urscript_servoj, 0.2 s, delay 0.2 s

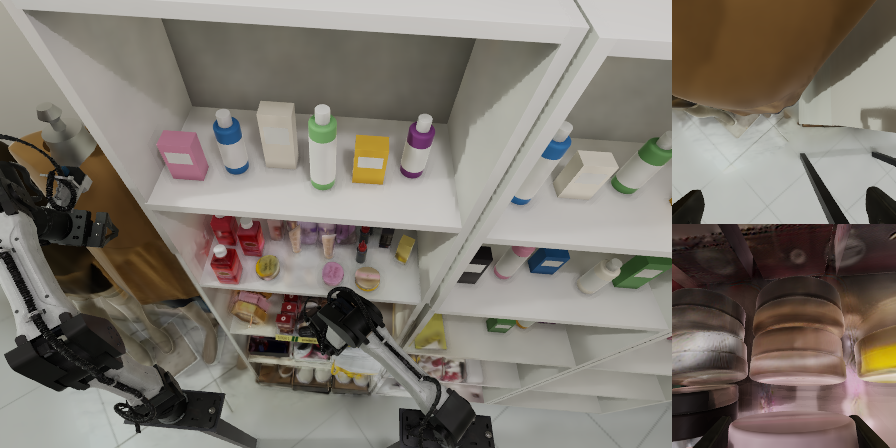R joints 50 174 82 33 24 46, 347 -11 65, 62 9 -78, -1 -99 -13, 66. L joints 41 91 110 -88 19 37, 278 477 662, 47 -2 -88, -1 -100 2, 94. Camera -110 -46 1315, 57 2 -82, 7 -100 2
servoj([0.8664, 3.0348, 1.4355, 0.5709, 0.4168, 0.8021]) # right
rq_move(76) # right
servoj([0.7112, 1.5829, 1.9161, -1.5326, 0.3294, 0.6519]) # left
rq_move(0) # left

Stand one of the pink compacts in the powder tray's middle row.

servoj([0.8538, 3.0515, 1.4699, 0.5360, 0.4098, 0.7879]) # right
rq_move(83) # right
